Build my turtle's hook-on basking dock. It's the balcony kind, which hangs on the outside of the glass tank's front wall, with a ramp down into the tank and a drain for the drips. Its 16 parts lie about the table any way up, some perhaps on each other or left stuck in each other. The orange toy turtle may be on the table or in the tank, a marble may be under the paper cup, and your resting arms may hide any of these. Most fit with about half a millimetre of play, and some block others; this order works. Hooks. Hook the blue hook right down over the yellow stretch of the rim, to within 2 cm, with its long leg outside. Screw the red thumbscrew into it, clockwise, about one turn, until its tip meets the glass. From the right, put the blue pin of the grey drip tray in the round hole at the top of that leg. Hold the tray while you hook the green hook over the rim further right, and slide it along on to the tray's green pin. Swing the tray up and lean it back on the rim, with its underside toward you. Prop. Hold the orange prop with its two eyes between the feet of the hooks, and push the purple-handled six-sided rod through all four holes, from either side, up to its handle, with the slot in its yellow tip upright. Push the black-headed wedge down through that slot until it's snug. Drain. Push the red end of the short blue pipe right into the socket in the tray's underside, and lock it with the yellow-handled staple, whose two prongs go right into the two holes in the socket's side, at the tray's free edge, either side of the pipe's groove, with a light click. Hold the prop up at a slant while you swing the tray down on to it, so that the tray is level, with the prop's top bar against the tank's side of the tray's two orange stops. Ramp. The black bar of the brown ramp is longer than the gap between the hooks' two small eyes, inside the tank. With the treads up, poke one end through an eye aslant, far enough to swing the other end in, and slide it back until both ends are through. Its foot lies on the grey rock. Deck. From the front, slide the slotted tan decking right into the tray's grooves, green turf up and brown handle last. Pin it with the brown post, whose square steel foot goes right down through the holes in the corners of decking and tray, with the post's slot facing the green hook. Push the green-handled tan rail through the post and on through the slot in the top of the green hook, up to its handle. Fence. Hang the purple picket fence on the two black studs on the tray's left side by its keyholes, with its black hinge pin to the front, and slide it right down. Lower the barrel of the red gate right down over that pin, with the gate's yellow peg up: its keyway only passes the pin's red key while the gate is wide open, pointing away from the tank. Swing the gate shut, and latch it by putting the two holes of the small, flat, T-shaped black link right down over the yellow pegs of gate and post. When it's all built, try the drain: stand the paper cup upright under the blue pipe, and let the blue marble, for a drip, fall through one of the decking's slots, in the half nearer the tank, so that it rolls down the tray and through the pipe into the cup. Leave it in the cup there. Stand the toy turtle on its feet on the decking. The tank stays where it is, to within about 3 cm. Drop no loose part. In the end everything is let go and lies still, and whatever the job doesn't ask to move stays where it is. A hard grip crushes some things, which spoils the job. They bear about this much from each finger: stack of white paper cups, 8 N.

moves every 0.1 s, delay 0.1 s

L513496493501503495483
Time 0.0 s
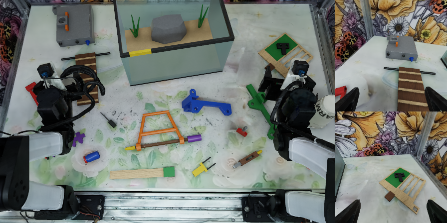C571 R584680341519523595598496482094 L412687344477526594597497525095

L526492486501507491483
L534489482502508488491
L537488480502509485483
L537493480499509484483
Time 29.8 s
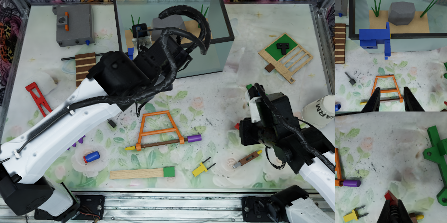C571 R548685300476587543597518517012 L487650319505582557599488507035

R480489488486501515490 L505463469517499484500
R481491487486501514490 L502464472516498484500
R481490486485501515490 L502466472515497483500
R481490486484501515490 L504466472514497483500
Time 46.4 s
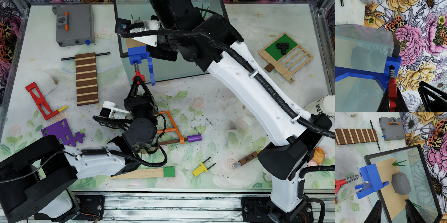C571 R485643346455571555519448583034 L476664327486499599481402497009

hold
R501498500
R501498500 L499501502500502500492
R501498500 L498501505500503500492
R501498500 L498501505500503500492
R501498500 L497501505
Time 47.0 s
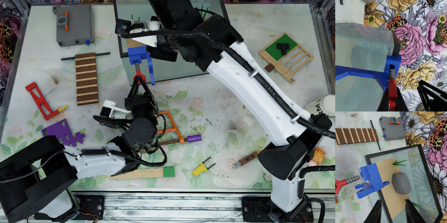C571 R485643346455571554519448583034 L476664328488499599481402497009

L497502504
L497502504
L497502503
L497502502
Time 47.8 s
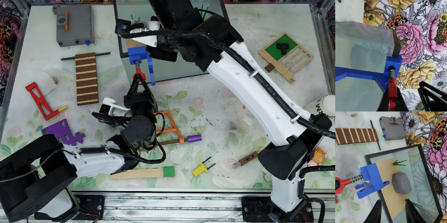C571 R485643346455571554519448583034 L476664329489499599480402497009

L498502501
L498501501
L498501501
L498501501
L498501501
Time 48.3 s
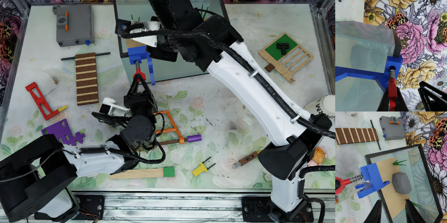C571 R485643346455571554519448583034 L476664329490499599480402497009

R500498500 L498501501
R500498500 L498501501
L498501501
L498500501
L498500501
L500500498
L501500496499498500492
L501500496
L501500496
L501499497
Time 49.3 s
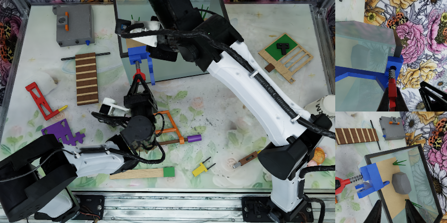C571 R485643346455571554519448583035 L476665329490500599480402498009

L501498497
L502497497
L502495497
L502494498
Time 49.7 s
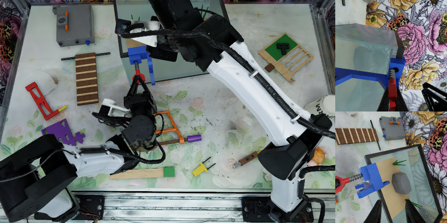C571 R485643346455571554519448583035 L475666329488501599482402499009

L502494499
L502495500
L501496500
L501496500
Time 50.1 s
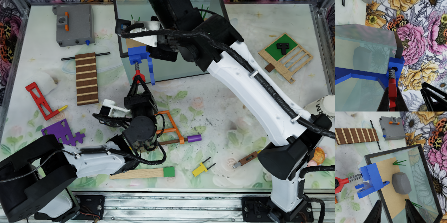C571 R485643346455571554519448583035 L476665328487501599482402498009

L501497500
L501498500
hold
hold
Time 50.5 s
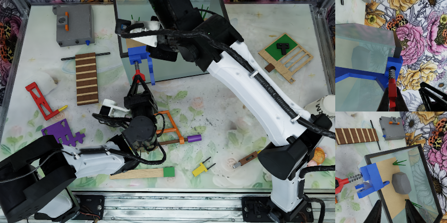C571 R485643346455571554519448583035 L476665328487500599480402498009

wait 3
L499501500
L498501500
L497501500
L497501501
L497501501
L498501502
L498501503
L498501504500501501492
L498501503
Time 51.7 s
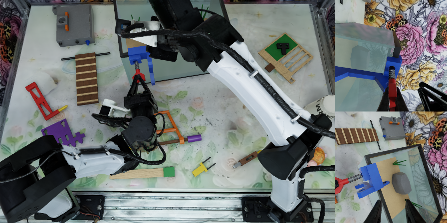C571 R485643346455571554519448583035 L476664328488500599480402497009

L498501503
L498502502
L498502502
L498503501
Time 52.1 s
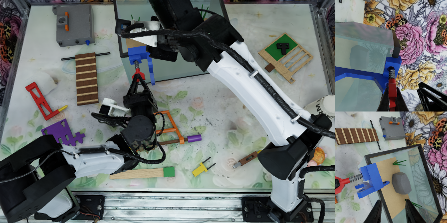C571 R485643346455571554519448583035 L476664329488499599479402497009

L499503501
L499503501
L499503500
L499503500
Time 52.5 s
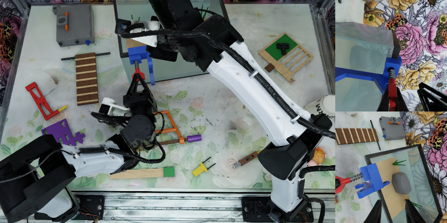C571 R485643346455571554519448583035 L476664329488499599480402497009

L499503500
L499502500
L499502500
L499502500
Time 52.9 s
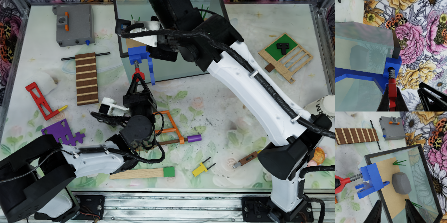C571 R485643346455571554519448583035 L476664329489499599480402497009

L499502500
L499502500
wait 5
L499502501
L499502501
L498503501
L498503501
L498503501
L499502501
L502502499
L502502499
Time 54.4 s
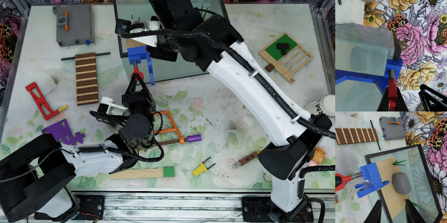C571 R485643346455571554519448583035 L475665330488499599480402497009

L502502499
L502502499
L502501499
L502501499
L502501499
L501501499
hold
hold
L499501500
L500500501
L500500502
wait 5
L500500502
L499500503
L499500504496500519492
L498500505493500538492
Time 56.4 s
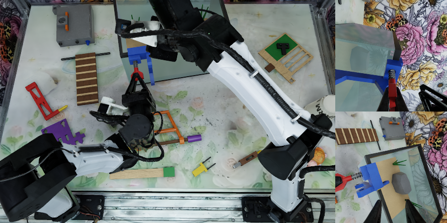C571 R485643346455571555519448583035 L475665330488499599483402497009

L499499504490500554492
L499499503488500562492
L499499502487500567492
L499499502486500569492
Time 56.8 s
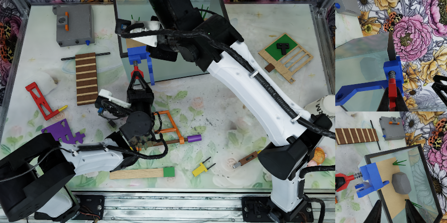C571 R485643346455571555519448583035 L475665331488501599534406505009

L499499501486500570492
L499499501486500571492
L499499501486500571492
L499499501486500571492
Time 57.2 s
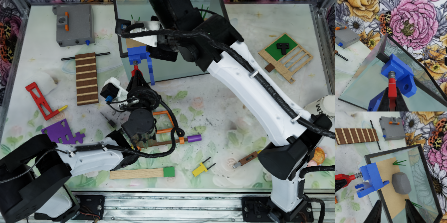C571 R485643346455571555519448583035 L475665332486503599584447513009

L499499501486500571492
L498499501486500572492
L498500501486500571492
L499500501486500571492
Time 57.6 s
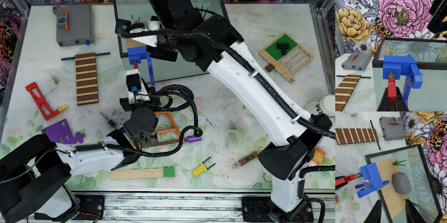C571 R485643346455571555519448583035 L474665332484504599598512515009

L499500501486500571492
L499500501486499571492
L499500501487499570492
L499501501487499570492
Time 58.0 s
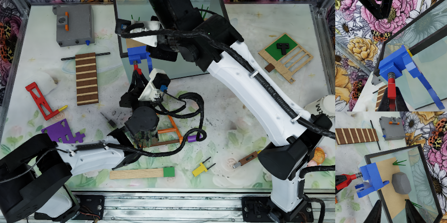C571 R485643346455571555519448583035 L474665332483503598568573510009

L499501501487499569492
L499500501487499569492
L499500501487499569492
L499500501487499569492
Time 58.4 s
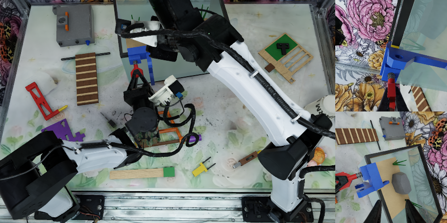C571 R485643346455571555519448583035 L474665332482501598508600501008

L499500501491499550492
L499500500495500531492
L498500500498500515492
L498500500499500507492
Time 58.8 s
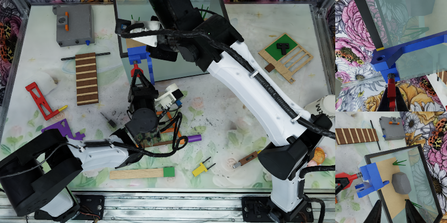C571 R485643346455571555519448583035 L474665332481499598467594494008

L498500500
L498500500
L498500500
L498500500
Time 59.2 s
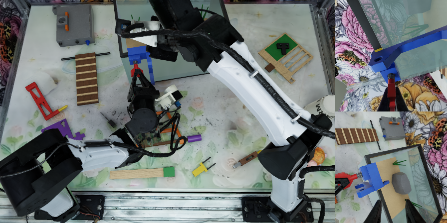C571 R485643346455571555519448583035 L474665332481499598463593494008

hold
hold
hold
hold
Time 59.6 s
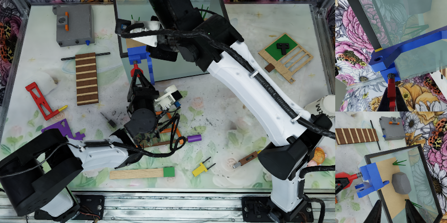C571 R485643346455571555519448583035 L474665332482499598464593494009

L499500500500499499538
L499500500500499499538
L500499500501500499526
L501495499
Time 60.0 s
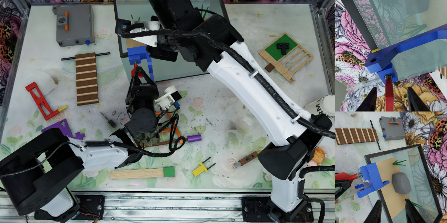C571 R485643346455571555519448583035 L474666333482500598462592493045

L501494499
L501494499
L501495499507500476500
L501495499511500455500
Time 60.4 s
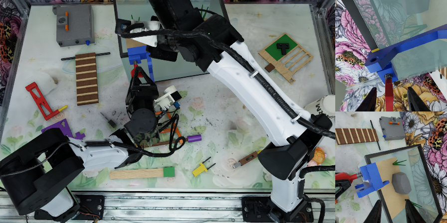C571 R485643346455571555519448583035 L473666333482499598466594494045

L501496500515500437500
L501497500516501428500
L501497500518501423500
L501497500518501421500
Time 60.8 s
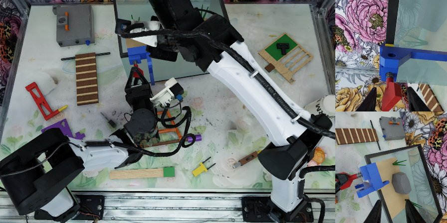C571 R485643346455571555519448583035 L473666333481499598527596506045

L501497500518501420500
L501498500518501419500
L501498500518501419500
L501498500518501419500
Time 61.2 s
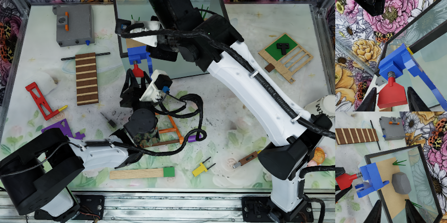C571 R485643346455571555519448583035 L474666333481500598586548517045

L501498500518501420500
L501497500518501420500
L502498500518501420500
L501498500518501420500
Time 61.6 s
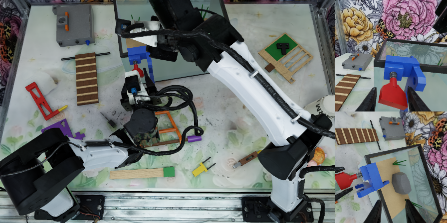C571 R485643346455571555519448583035 L474666333481500598594471518045

L501498500518501421500
L502498500518501421500
L501498500513501443500
L501498500507500465500
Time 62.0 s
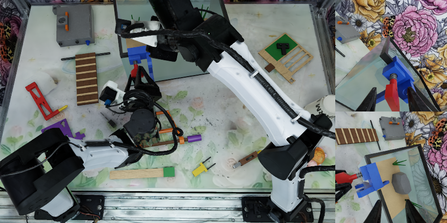C571 R485643346455571555519448583035 L474665333482499598549413508045

L501499500503500483500
L502499500501500493500
L502499500
L502499500
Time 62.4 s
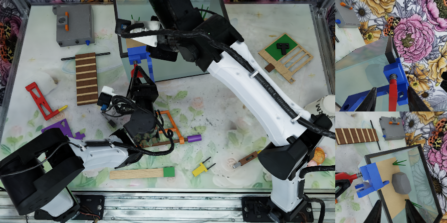C571 R485643346455571555519448583035 L474665333482499598535406506045

L502498500
L501498500
L501498500
L501497500
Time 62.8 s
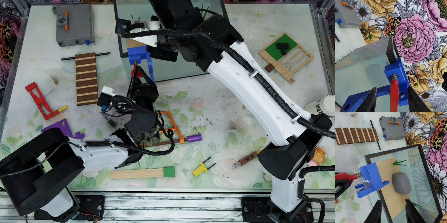C571 R485643346455571555519448583035 L474666333481500598535407507045

L500497500
L500497500
L500498500
hold
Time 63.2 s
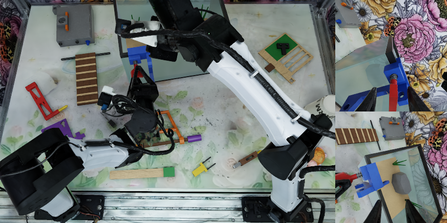C571 R485643346455571555519448583035 L474665333481500598535407507045

hold
hold
L500499500500500499460
L500499500500500499460
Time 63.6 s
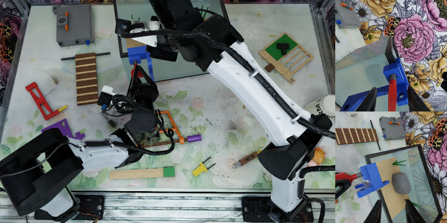C571 R485643346455571555519448583035 L474665333481500598536407507024

L500500500500500499476
L500502500500500500492
L500501500500500499492
L500501500500500499492
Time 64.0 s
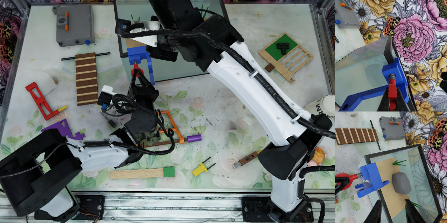C571 R485643346455571555519448583035 L475665333481500598536407507008

hold
hold
hold
hold
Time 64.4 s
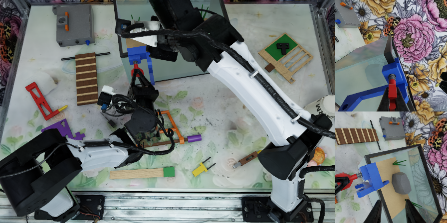C571 R485643346455571555519448583035 L475665333481500598535407507008

L500500500496500520492
L500499501492499541492
L500500501489499558492
L501500501488499566492
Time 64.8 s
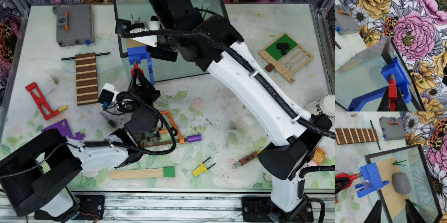C571 R485643346455571555519448583035 L475664333481499598558419511008

L502501501487500571492
L502501501486500573492
L501501501486500574492
L501503501486501575492
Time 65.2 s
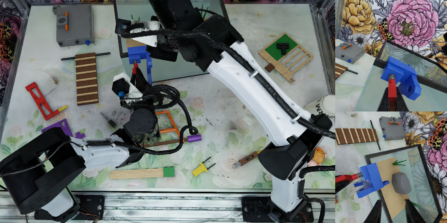C571 R485643346455571555519448583035 L475664333481498598595475518008

L501504501486501575492
L501504501486502575492
L502504501486502575492
L502504501486502576492
